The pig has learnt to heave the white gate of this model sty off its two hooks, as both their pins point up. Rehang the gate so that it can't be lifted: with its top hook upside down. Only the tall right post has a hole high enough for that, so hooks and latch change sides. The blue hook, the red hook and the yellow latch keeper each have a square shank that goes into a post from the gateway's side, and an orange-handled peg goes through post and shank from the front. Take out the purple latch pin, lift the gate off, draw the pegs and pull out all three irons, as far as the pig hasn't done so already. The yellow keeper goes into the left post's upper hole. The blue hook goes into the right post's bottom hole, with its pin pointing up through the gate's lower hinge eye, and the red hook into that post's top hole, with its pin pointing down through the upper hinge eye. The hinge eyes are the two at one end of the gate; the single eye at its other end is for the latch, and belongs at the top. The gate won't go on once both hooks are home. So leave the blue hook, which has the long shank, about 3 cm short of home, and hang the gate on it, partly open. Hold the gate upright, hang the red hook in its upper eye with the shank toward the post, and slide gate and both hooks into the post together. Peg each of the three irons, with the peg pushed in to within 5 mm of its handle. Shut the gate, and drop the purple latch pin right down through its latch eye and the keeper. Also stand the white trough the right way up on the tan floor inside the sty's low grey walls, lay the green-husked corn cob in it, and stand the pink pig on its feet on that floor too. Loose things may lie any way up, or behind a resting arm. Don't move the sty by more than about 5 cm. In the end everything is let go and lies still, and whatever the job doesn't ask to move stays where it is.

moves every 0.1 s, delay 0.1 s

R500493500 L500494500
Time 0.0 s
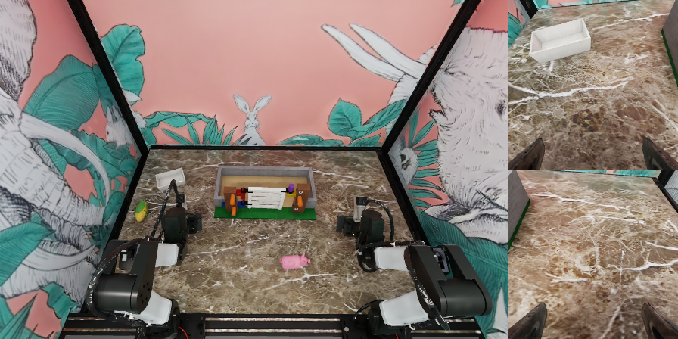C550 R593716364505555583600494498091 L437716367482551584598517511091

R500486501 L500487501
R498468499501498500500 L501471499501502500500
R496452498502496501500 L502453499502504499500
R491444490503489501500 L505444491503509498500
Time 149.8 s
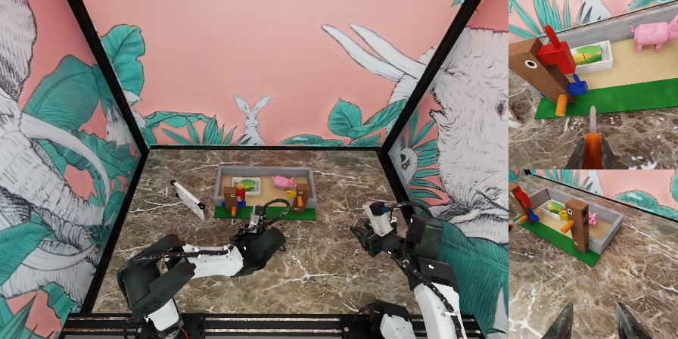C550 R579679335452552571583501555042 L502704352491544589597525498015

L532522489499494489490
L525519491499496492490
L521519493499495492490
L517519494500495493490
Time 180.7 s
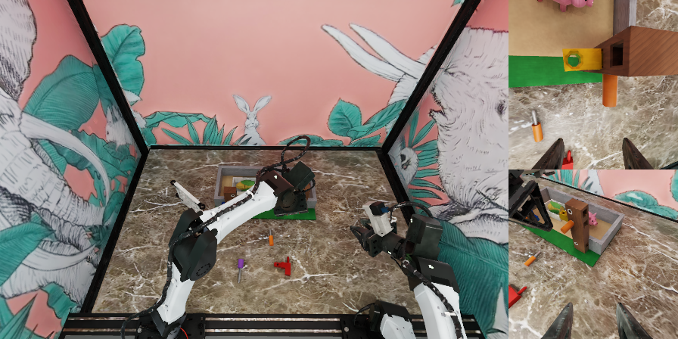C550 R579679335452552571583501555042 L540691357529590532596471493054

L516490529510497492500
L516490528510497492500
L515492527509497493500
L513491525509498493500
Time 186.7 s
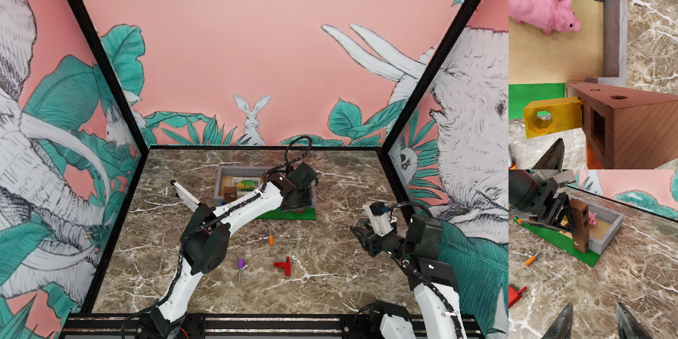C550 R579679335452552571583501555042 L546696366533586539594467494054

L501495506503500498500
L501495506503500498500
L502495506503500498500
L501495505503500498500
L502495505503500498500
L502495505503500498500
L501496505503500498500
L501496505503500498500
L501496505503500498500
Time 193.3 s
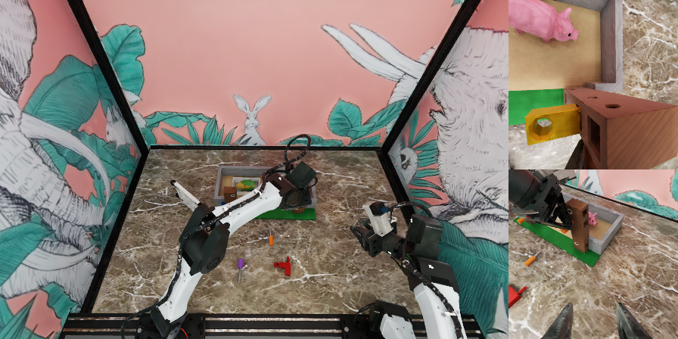C550 R579679335452552571583501555042 L546695367535584542593465493015

L499500490
L498500488
L498500487
L498500485498499502490
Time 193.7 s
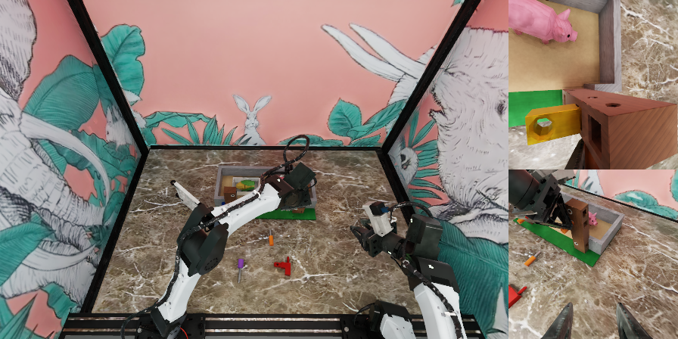C550 R579679335452552571583501555042 L546695367536583544593464492015

L497500482497499503490
L497501481497499503490
L497501478497500503490
L500500500500500500490
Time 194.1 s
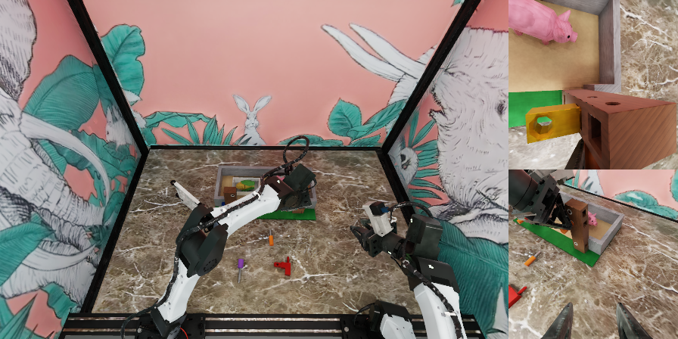C550 R579679335452552571583501555042 L546695367536582545593464493015

L500500500
hold
L502500498
L501498497498502501490
L500497496496504503490
L500497496494504503490
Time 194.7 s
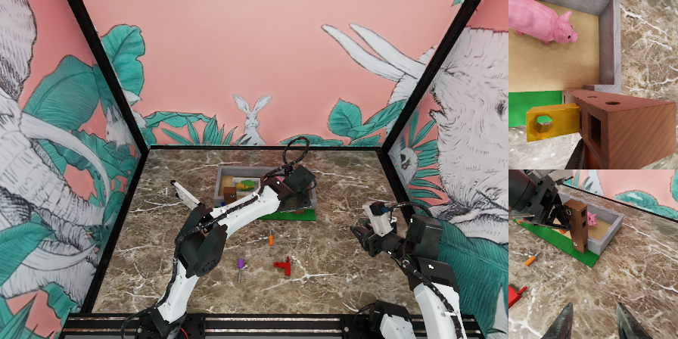C550 R579679335452552571583501555042 L546695366536582544593464492015

L501497497493503503490
L500500500500500500490
L500500500500500500490
hold
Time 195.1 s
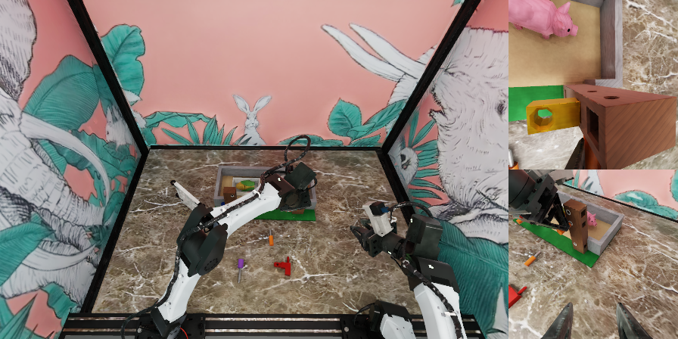C550 R579679335452552571583501555042 L545695365535584541593465491015

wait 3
L501500500500502501490
L501500500498502501490
L501499499495501501490
L502499498495498501490
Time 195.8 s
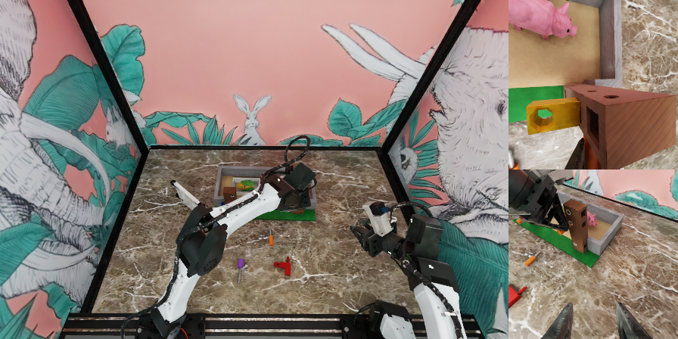C550 R579679335452552571583501555042 L545695365535585539593466490015

L503499498496494500490
L503500496500493499490
L503501494503492500490
L501502494506495500490
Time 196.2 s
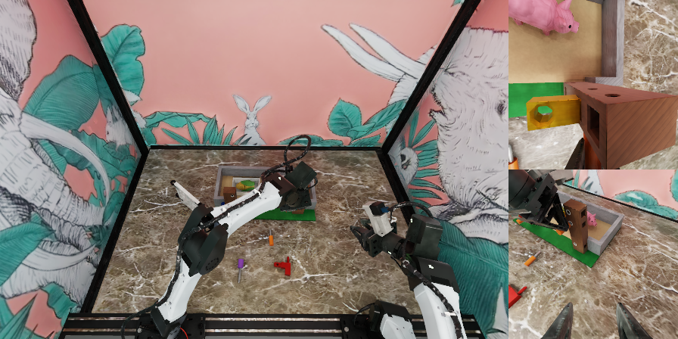C550 R579679335452552571583501555042 L546695365533585540594466495015

L500502491508498500490
L500501493506499500490
L499501494504502500490
L498501495502505500490
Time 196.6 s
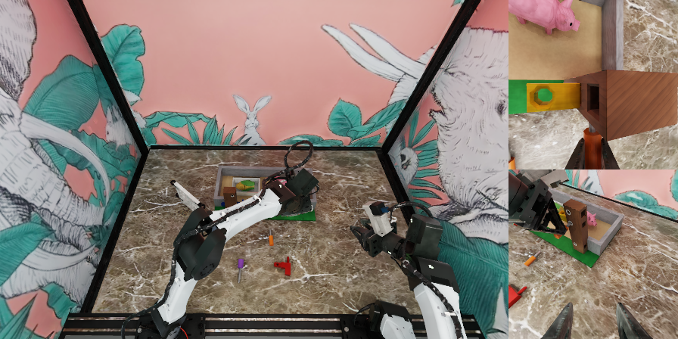C550 R579679335452552571583501555042 L546695362533583544594466493015

L499500492499505500490
L500499488495504500490
L501499487495501500490
L502499485496499500490
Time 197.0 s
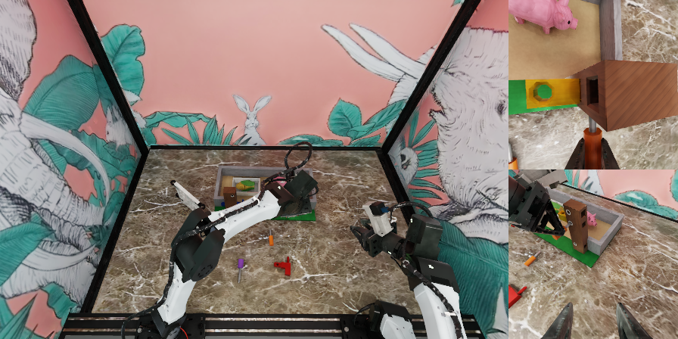C550 R579679335452552571583501555042 L545695361535583543594466490015

L502499487497499500490
L500499490497498500490
L500500492
L500501493
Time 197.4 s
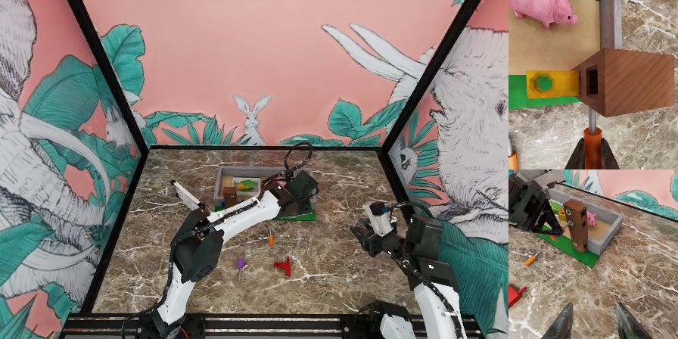C550 R579679335452552571583501555042 L545695360534584543594466492015

L501501493
L501501493
L501501493
L501501493
L501501493
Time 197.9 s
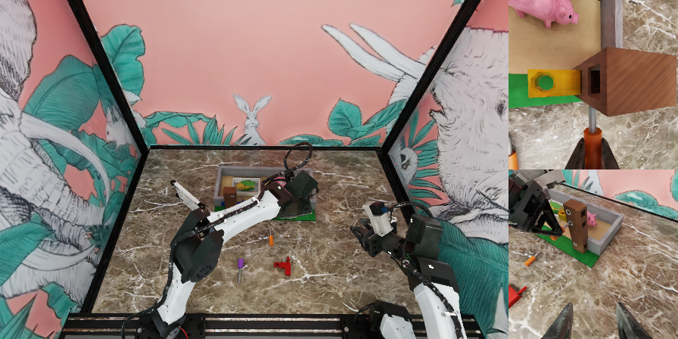C550 R579679335452552571583501555042 L545695359534584543594466492015

L501501494
L500501496
hold
hold
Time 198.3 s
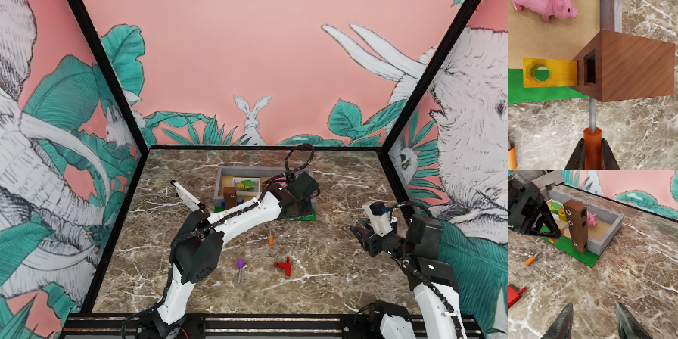C550 R579679335452552571583501555042 L546695358534584542594466493015

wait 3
L499501497
L499500493500501501490
L500498480500503504490
L501496468500505507490
L502501463500507511490
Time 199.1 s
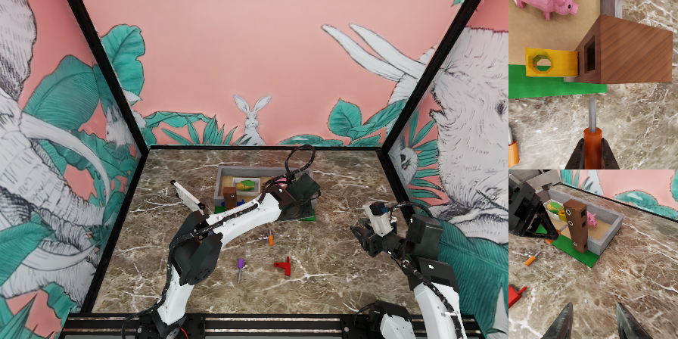C550 R579679335452552571583501555042 L546693353533585541594468491015

L501508463501509515490
L499522475501510519490
L498531485502511522490
L495543498503511521490
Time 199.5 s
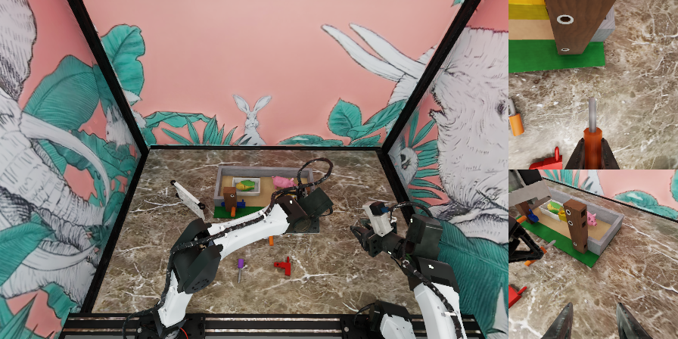C550 R579679335452552571583501555042 L547694342526588540596480481015

L491556503502511522490
L489552504501509518490
L487551504500507515490
L488548504500506512490
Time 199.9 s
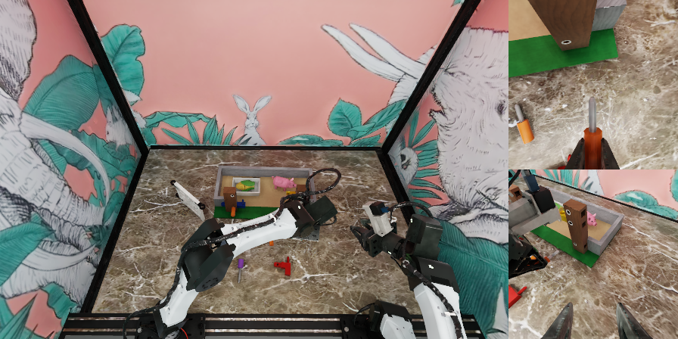C550 R579679335452552571583501555042 L545705342516590540596495472015

L490545506500505510490
L493541506500504508490
L495538506500503507490
L496535506500502506490
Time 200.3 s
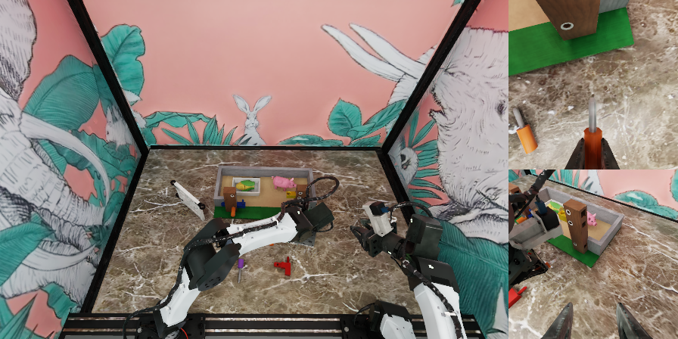C550 R579679335452552571583501555042 L543712341513591539595500468015

L496534507500501505490
L495533506499501505490
L494532505499501505490
L494529505499501505490
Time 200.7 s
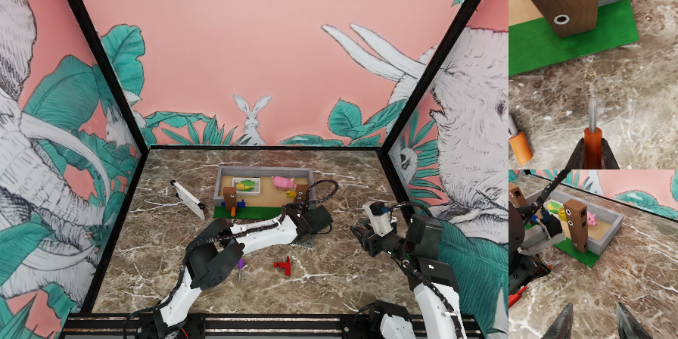C550 R579679335452552571583501555042 L543715342513591540594501467015

L494530505499500505490
L494531505499500505490
L494530505499500505490
L494528504499500505490
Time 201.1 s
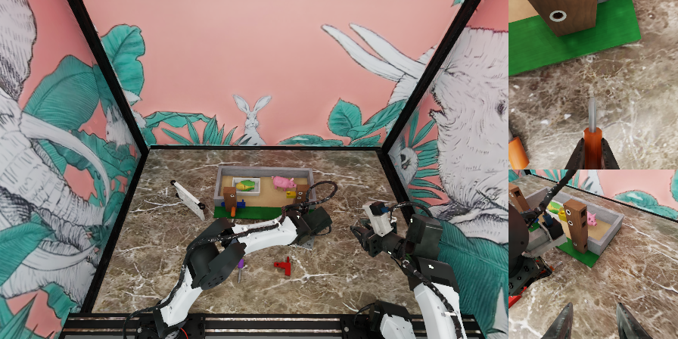C550 R579679335452552571583501555042 L543717342513591540594501467015

L494524504499500505490
L494523504499500505490
L493523504498500505490
L493523504498500505490
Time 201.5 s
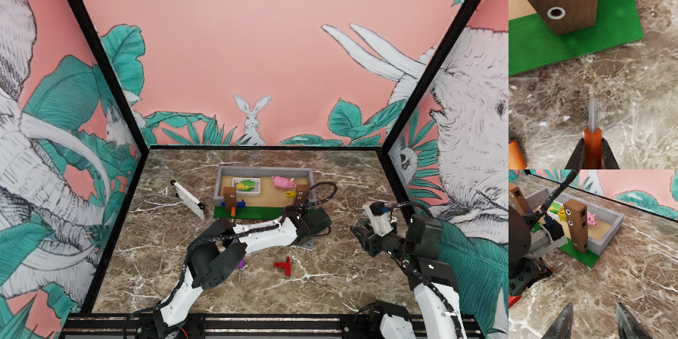C550 R579679335452552571583501555042 L543718342513591540594501467015

L493523504498500505490
L494523503498500505490
L494523503498500505490
L494520502499500505490
L496514502499500503490
L496513502
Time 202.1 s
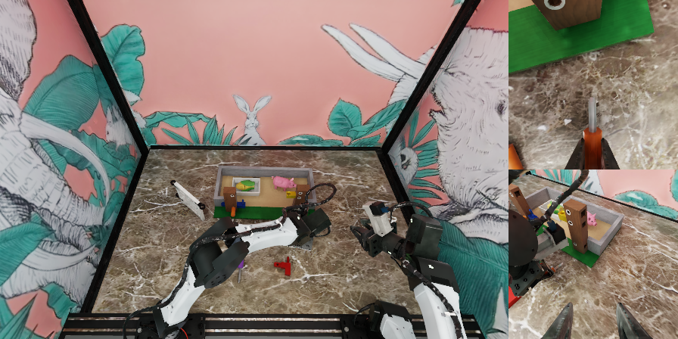C550 R579679335452552571583501555042 L543720342511591540594502467015

L496513502
L496513502499500503490
L496513502499500503490
L496513502499500503490
L496513502499500503490
L496513502499500503490
L496513502499500503490
L496511502
L497507501
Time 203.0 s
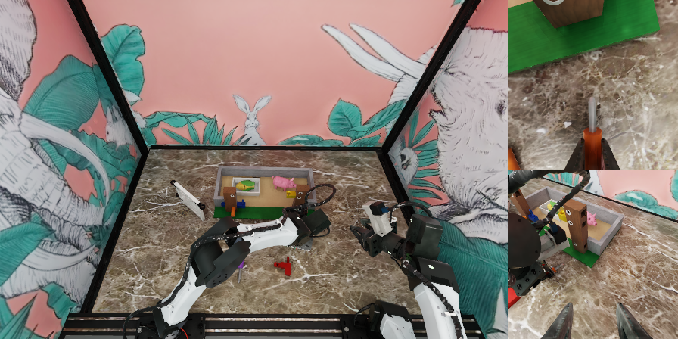C550 R579679335452552571583501555042 L542723343510592539594504467015

L499502501
hold
hold
L500500500501500500540
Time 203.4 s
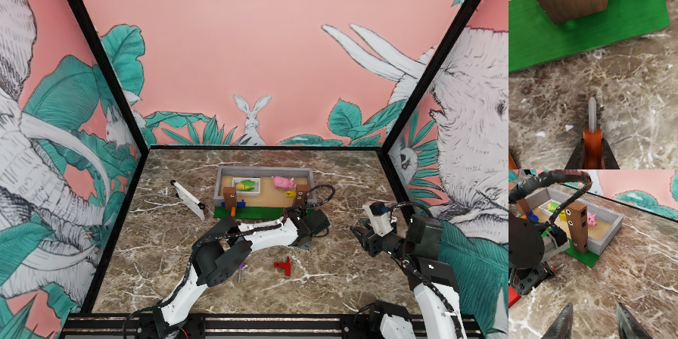C550 R579679335452552571583501555042 L542723343509592539594504467015

L500500500501500500540
L500501500500500500533
L499501499500500501505
hold
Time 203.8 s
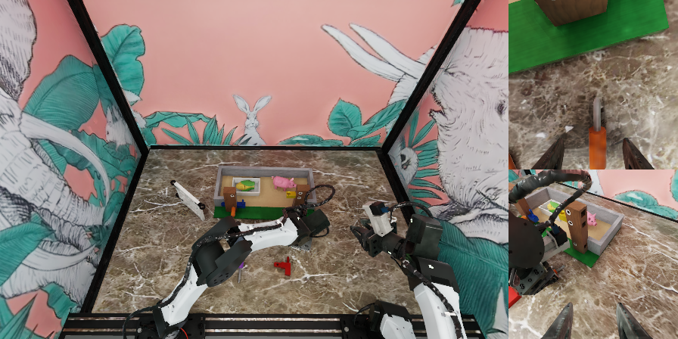C550 R579679335452552571583501555042 L542723343510591539594504467056

hold
hold
hold
hold
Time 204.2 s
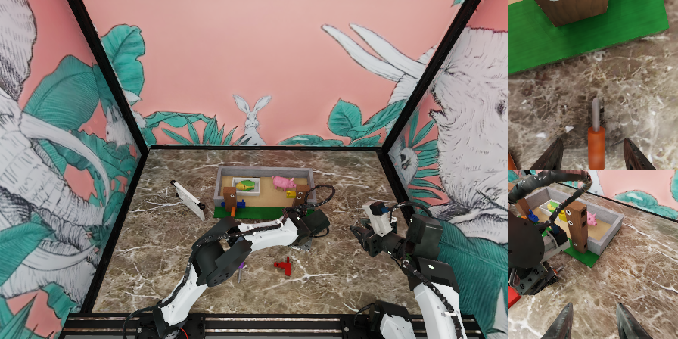C550 R579679335452552571583501555042 L542723343509591539594505467056

hold
L499497498
L499493497
L499482494
L499472492
L499462494502501499500
L502453495505503499500
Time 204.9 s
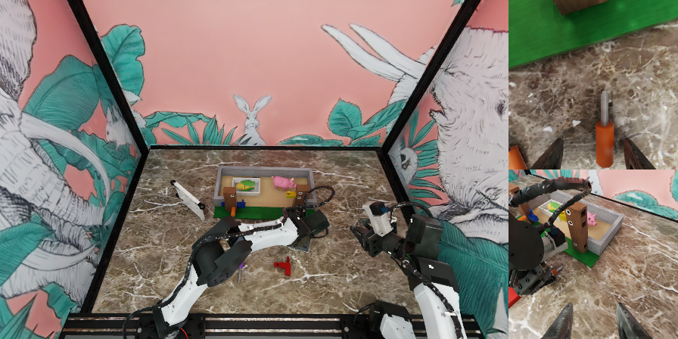C550 R579679335452552571583501555042 L539723342505593537594509467056

L503450499510506500500
L503450503514509502500
L501456507518511506500
L499461511520513508500
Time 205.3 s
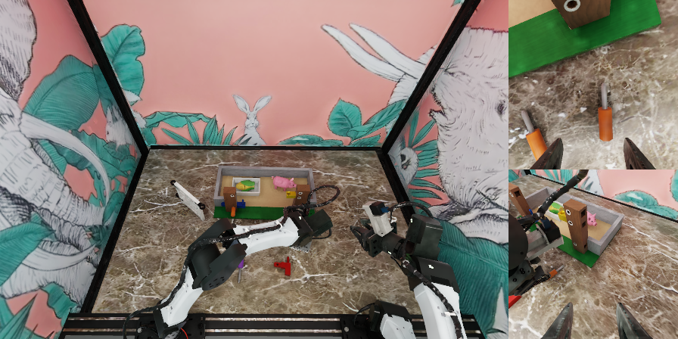C550 R579679335452552571583501555042 L538716341503589545591516462056

L498463512521514510500
L497463514522515510500
L497463514523515510500
L498464514524515510500
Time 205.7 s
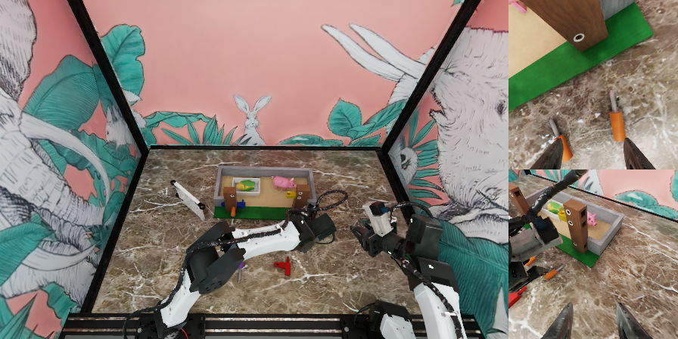C550 R579679335452552571583501555042 L536712344499580559581536453056

L500463515524515509500
L502462515525515508500
L503460516525515508500
L504459516525515507500
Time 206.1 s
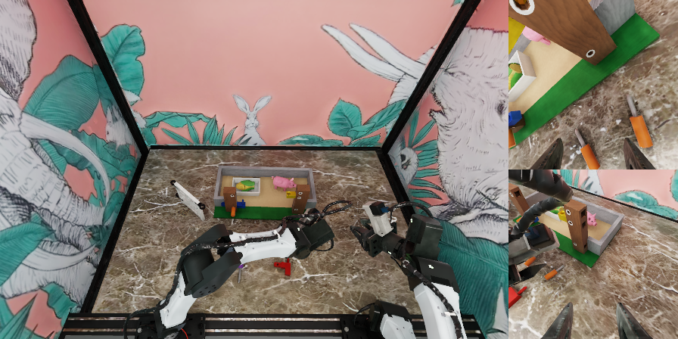C550 R579679335452552571583501555042 L533709348499568573566556449056

L505460516525515507500
L505461516525515507500
L506463515525515506500
L507464515525515505500
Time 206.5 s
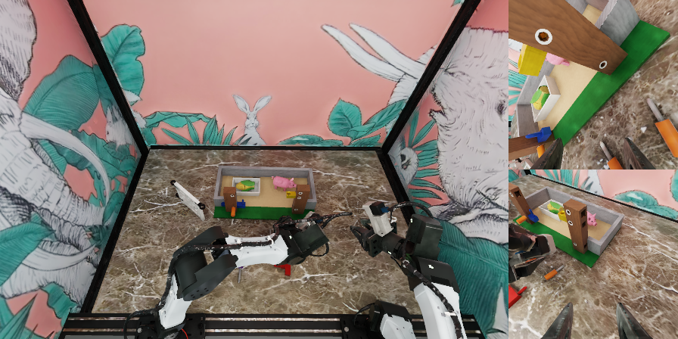C550 R579679335452552571583501555042 L531707352503554584547574451056

L508464515525515504500
L509463516525515503500
L509461516525515502500
L508459517525514501500
